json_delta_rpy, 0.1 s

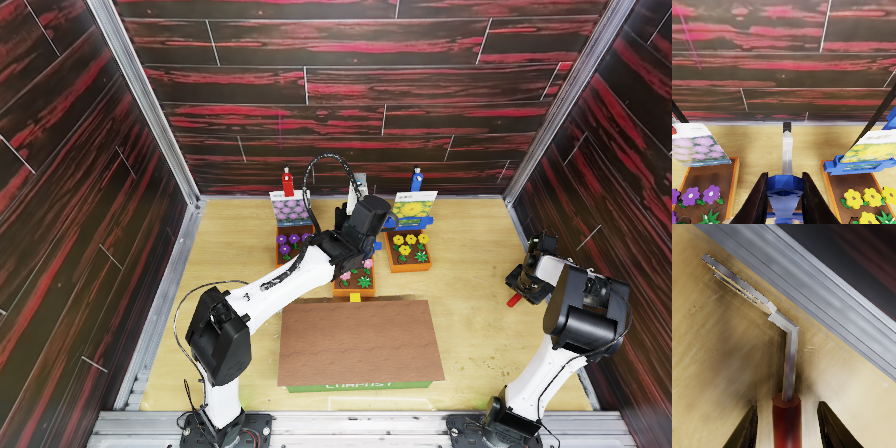R 355 -495 15, 20 -29 -94, -78 -62 2, 45. L 442 6 303, 94 -1 -33, -1 -100 1, 26. Camera -116 53 914, 63 0 -78, 0 -100 0

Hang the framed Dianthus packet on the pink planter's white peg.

{"left": {"position": {"x": 2.8, "y": 0.2, "z": 0.2}, "rotation": {"roll": -0.1, "pitch": -0.1, "yaw": 0.1}, "grip": 0.16}}
